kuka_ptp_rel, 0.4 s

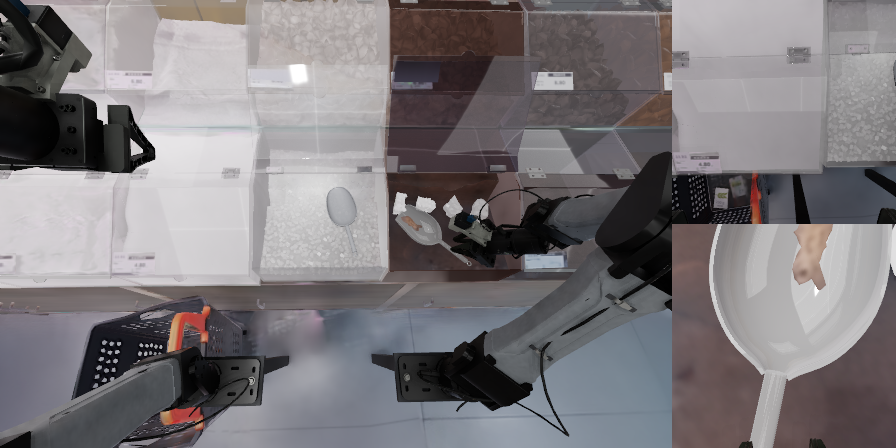R joints -38 125 59 -32 -35 -106, 293 -339 32, 27 52 -81, 90 -43 2, 29. L joints 12 77 98 -83 6 12, 277 271 415, 48 0 -88, -2 -100 -2, 92. Camera 51 -3 671, 43 -2 -90, -2 -100 2

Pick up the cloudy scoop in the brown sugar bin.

R: PTP_REL {A1 -0.15, A2 -0.09, A3 0.57, A4 -0.67, A5 -0.09, A6 0.06}
R: GRIP(29.4)
